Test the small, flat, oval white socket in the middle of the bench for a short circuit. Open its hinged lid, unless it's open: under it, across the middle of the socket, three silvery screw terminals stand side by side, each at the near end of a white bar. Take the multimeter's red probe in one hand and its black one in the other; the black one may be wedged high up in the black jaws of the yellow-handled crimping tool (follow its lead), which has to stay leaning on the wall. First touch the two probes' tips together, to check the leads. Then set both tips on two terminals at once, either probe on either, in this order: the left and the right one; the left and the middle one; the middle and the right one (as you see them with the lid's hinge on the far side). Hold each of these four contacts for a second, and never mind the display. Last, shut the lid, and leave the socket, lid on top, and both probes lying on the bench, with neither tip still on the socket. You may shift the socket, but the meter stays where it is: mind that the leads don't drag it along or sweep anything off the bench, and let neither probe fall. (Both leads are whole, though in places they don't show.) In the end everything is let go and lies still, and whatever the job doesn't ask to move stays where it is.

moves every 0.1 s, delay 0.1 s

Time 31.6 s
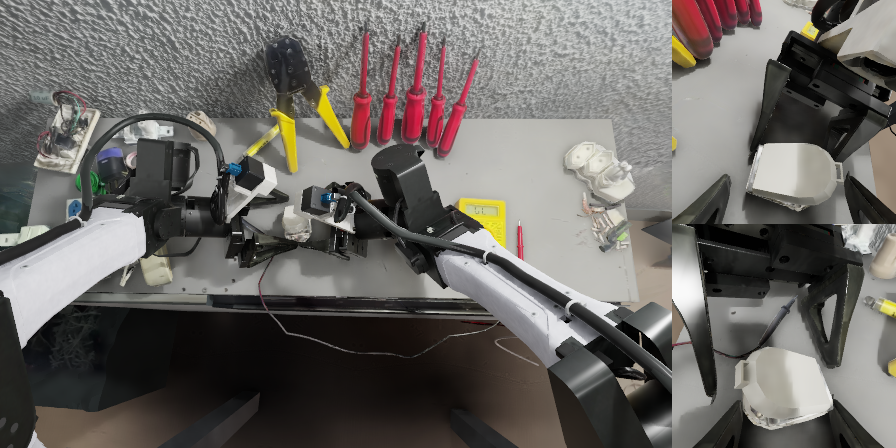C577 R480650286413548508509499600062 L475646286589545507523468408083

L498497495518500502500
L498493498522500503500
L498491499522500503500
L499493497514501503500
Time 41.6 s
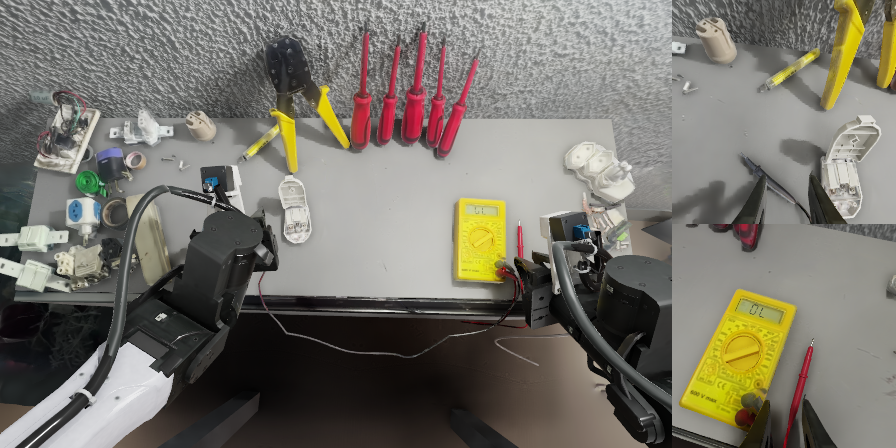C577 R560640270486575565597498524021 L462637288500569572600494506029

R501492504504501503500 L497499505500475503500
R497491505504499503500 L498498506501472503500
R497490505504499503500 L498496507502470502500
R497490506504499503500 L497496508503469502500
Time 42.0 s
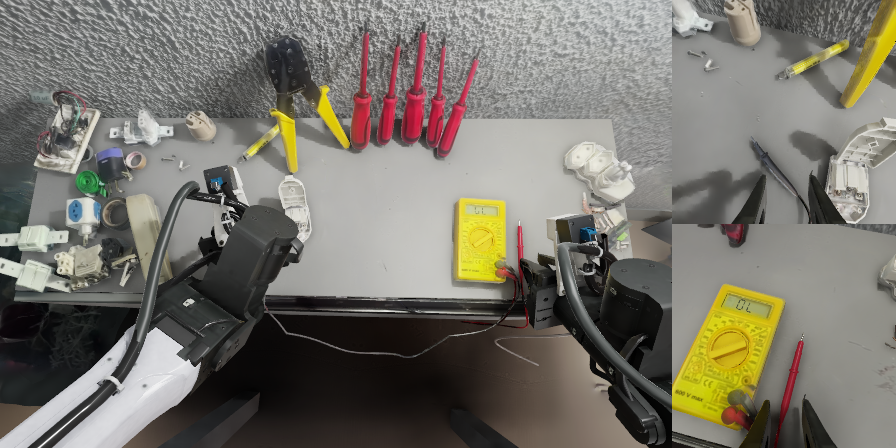C577 R562641270488575565598497521021 L461639285483574565597500526029

R497490506504499503500 L498495508505469502500
R496491504504499503500 L500496507507475502500
R496492503503499502500 L502498505508481501500
R497494501 L502499503508486502500
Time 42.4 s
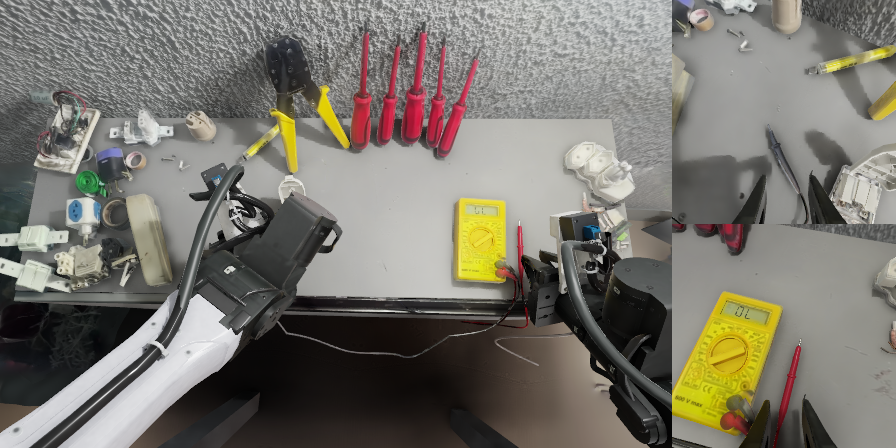C577 R562640271488573567598497521021 L460640284466576555587503548029

R497495500 L502500502506489503500
R497495500 L503501502505490503500
R498497500 L503501503505491503500
L503500506506494503500
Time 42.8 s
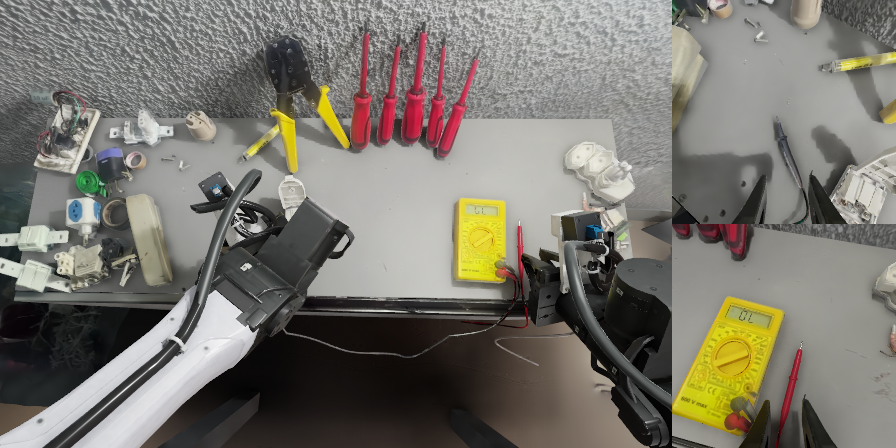C577 R562639271487572568598498521021 L460640282461576552582503557029

L502499507506496504500
L502498508505497504500
L502498507505498505500
L502499507504498505500
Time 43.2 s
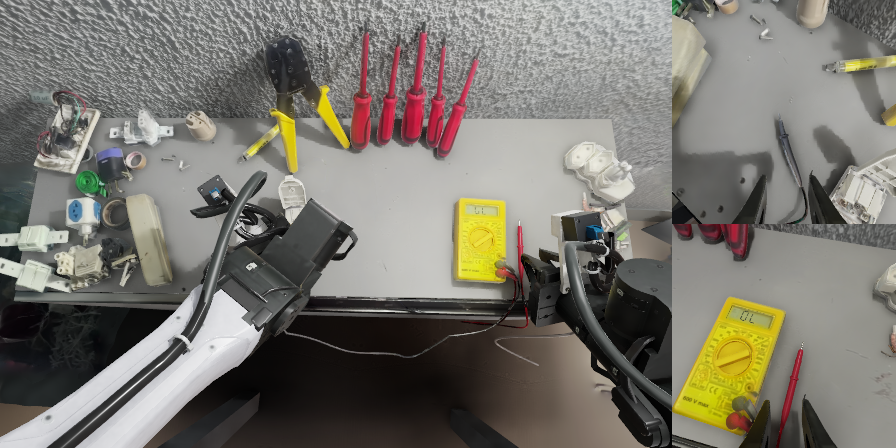C577 R562639271486572568598498521021 L460641282460576552580501559029

L502499507504498505500
L501499506503499504500
L500498504503499503500
L500497503
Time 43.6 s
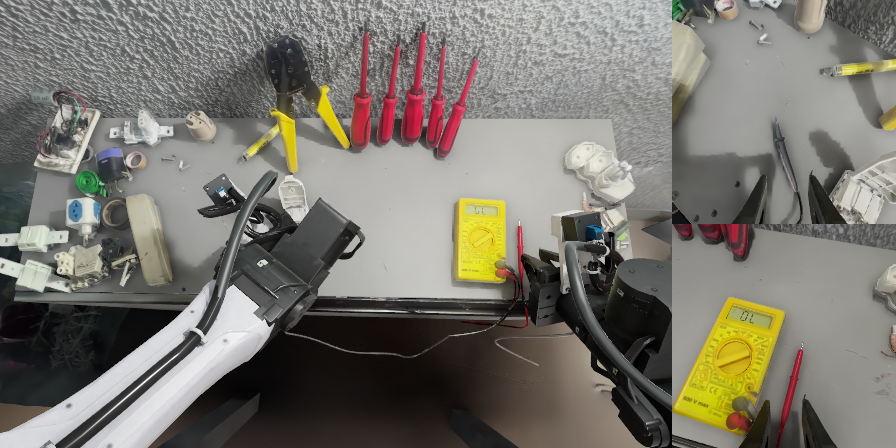C577 R562639271486572568598498521021 L461641283457573553580503560029

L500499502
hold
hold
hold
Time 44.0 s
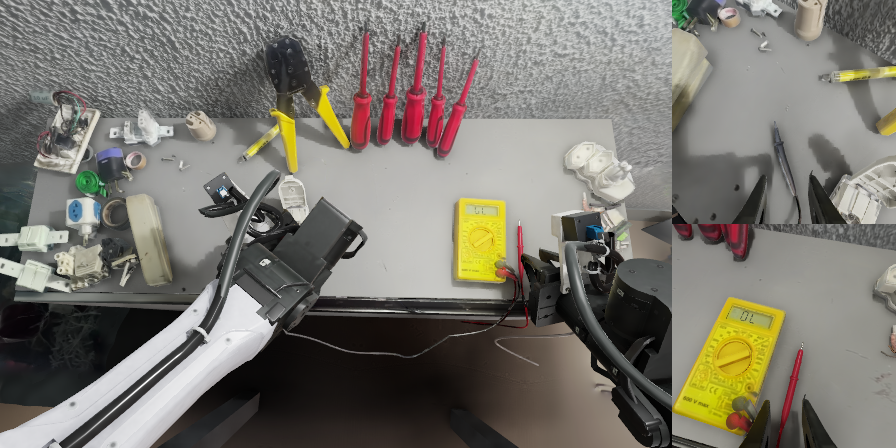C577 R562639271486572568598498521021 L461640284456571554579503561029

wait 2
R502509502 L498510501499499499500
R503517503500499500500 L495517502499498499500
R503523500 L494519502
R504529497495498499500 L492520499498497500500
R502526498496498499500 L490519498498497500500
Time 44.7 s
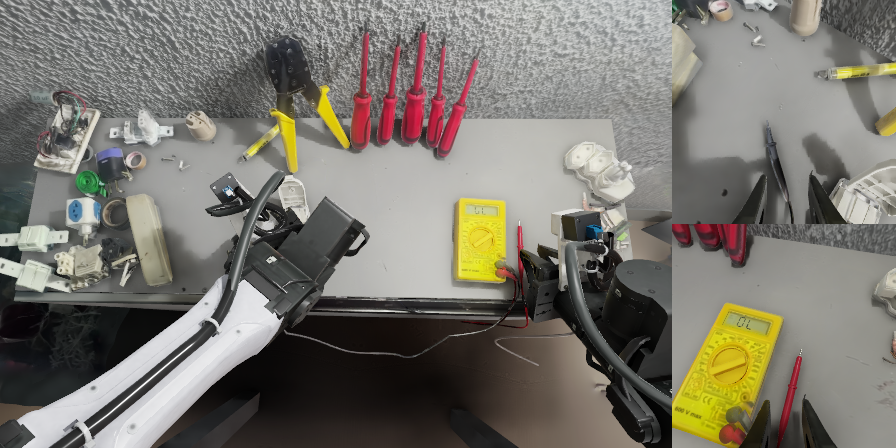C577 R562641273486570570598499521021 L462643285456571555579501561029

R502523499496498499500 L490519497498497501500
R501522498496498499500 L489517496498498501500
R502519498497498499500 L489516495497498501500
R501518498497498498500 L488515495497498501500
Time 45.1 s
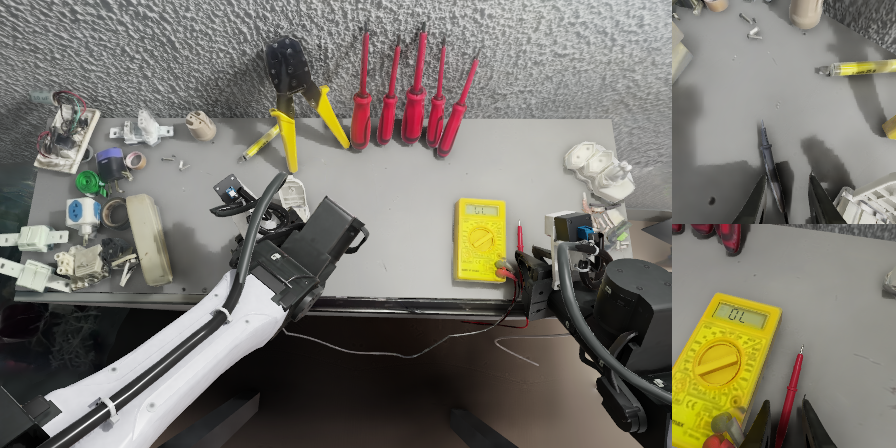C577 R562645274485570570598499521021 L462647287456571555578500562029

R501518498496498498500 L488516495497498501500
R500519498496499498500 L489517494497499501500
R500516498497499499500 L489515493497499502500
R500513498497499499500 L489512493497499502500
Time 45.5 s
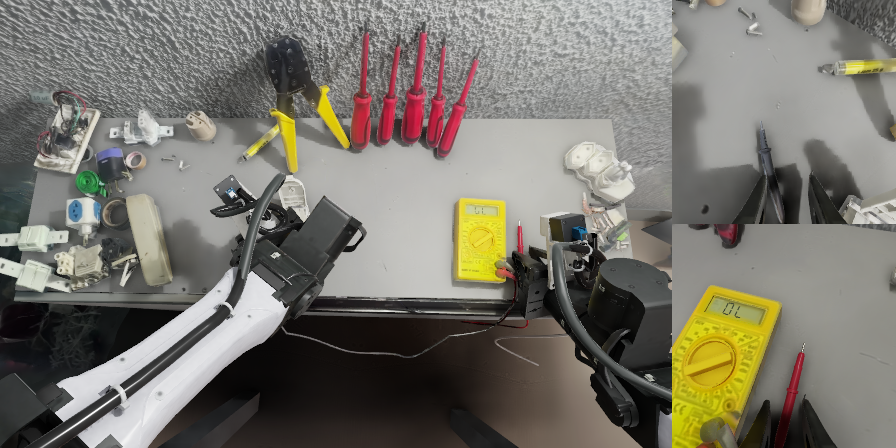C577 R562648274485570569598499522021 L461649287456571555578500563029

R501511497497499498500 L490509493497499502500
R500511497497499498500 L490508493497499501500
R500511497497499498500 L490508494497499501500
R501511497497499499500 L490508493497499501500
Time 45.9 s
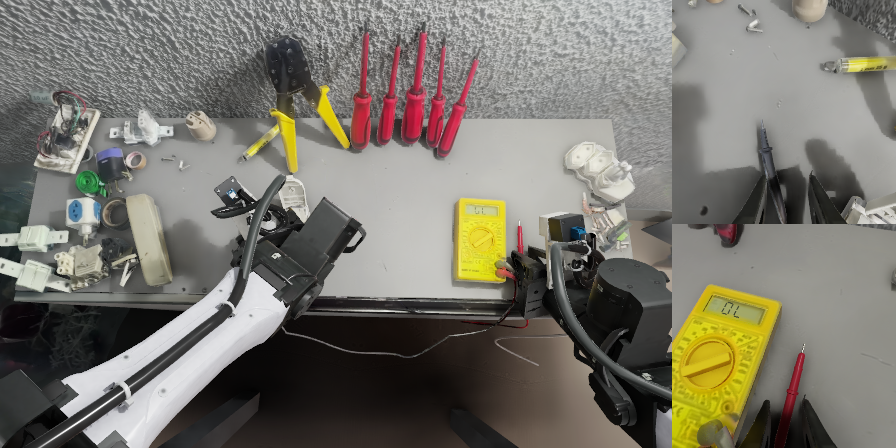C577 R562648274485571569598499522021 L461650287456571555578500563029

R501508498 L493506495
R500504499 L497504497
R500504498 L498503498
R500503498 L498503497
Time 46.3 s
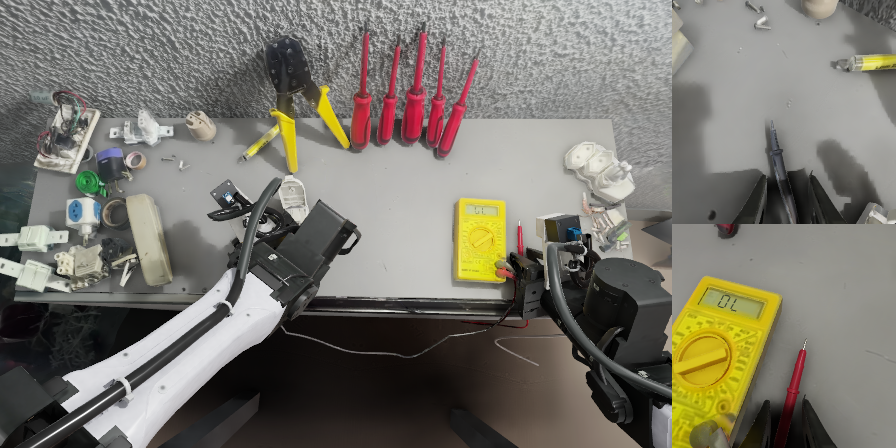C577 R562650274485571568597499522021 L459651286455571554577502563029

R500503498 L498503497
R500503498 L498503497
R500503499 L498503497
R500503499 L498503497
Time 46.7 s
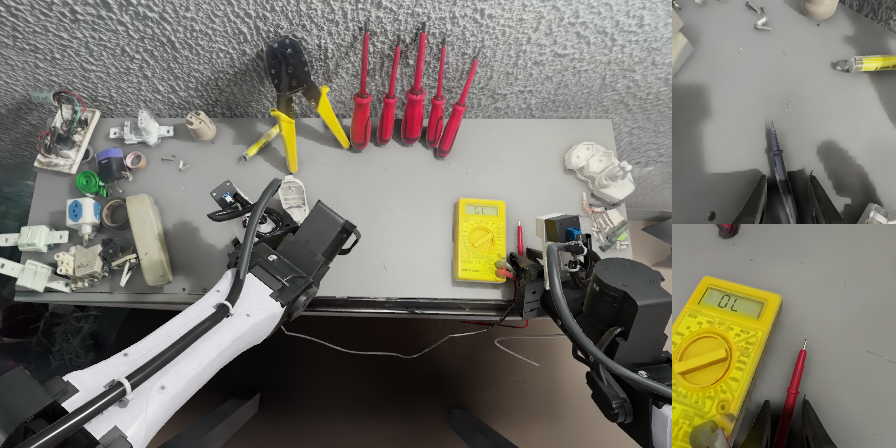C577 R562650274485571569597499523021 L459651286455571554577501563029

R500503499499500500495 L499503497498500500487
R500503499499500500495 L499503497498500500487
R500503498 L499503497498500500494
R500503498 L499502498
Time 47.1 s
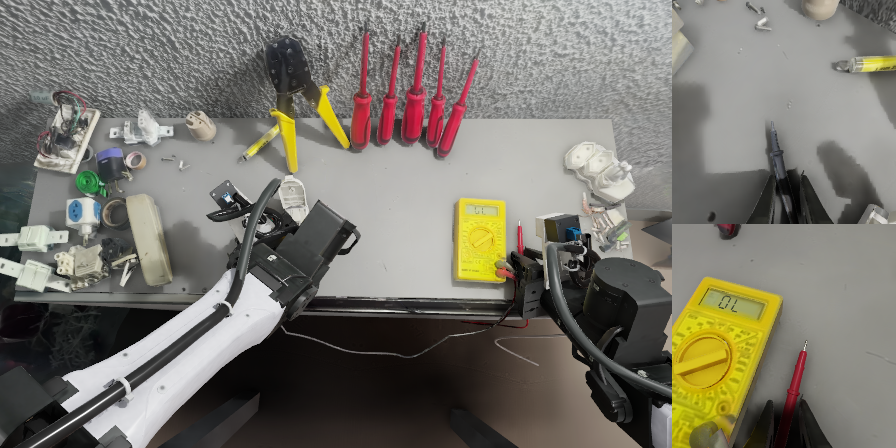C577 R562650274485571569597499523017 L459651286455571554577501564017

R500503498 L499502498
R500503498 L500502498
R500503498499500500483 L499503498498500500483
R500503498499500500483 L500502498498500500483
R501503498498500499492 L501502498498501500492
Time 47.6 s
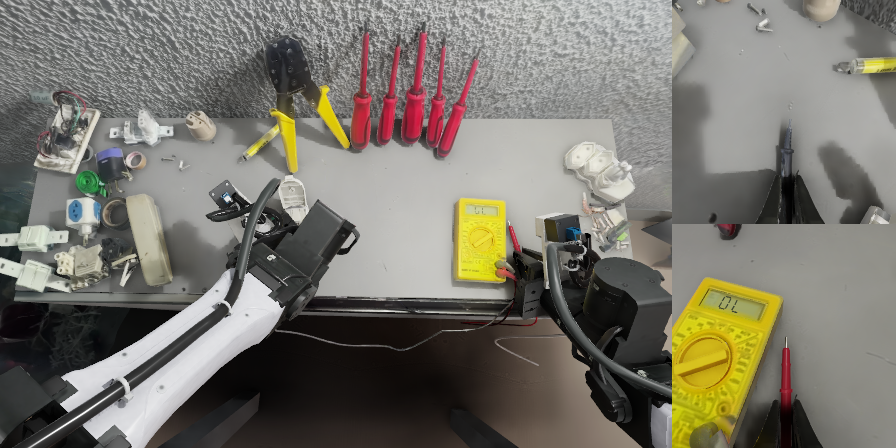C577 R562650274485571569597499523009 L459651286454571554577501564008

R501503498498500499492 L501502498498501499492
R501502498499500500492 L501502499499501500492
L501502499
R500502499 L501502499
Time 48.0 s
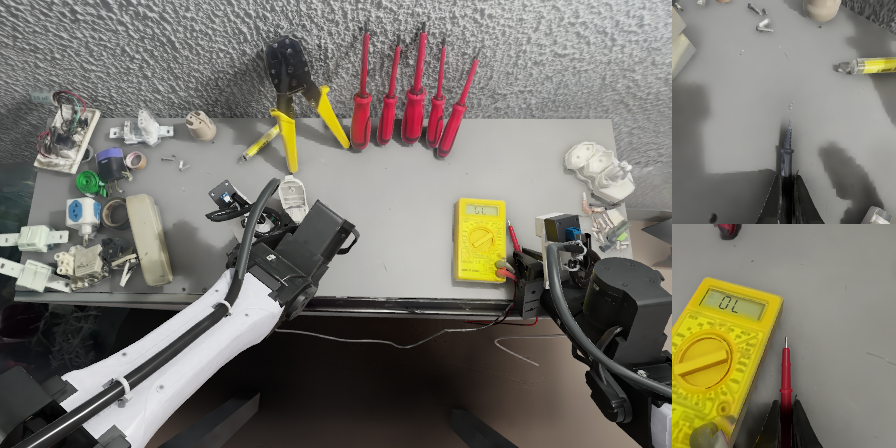C577 R562650274485571569597499523009 L459651286454571554577501564008

R501502498 L501502499
L501502499
L500502499
L500502499
L500502499
L500502498
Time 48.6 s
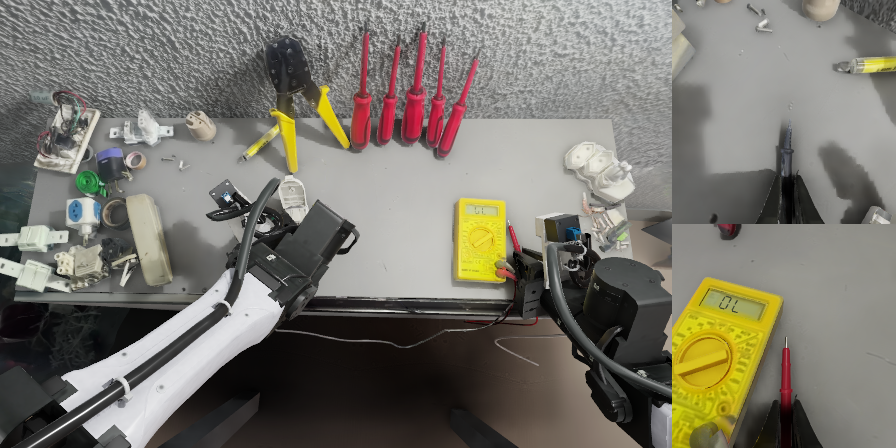C577 R562650274485571569597499523009 L459651286454571554577502563008

R501496499 L500495498499501499492
R502491499 L501489498498501498492
R503481499 L502486499495506493492
R503471500 L505483501494511488492
R503457505503501500492 L508481502493515485492
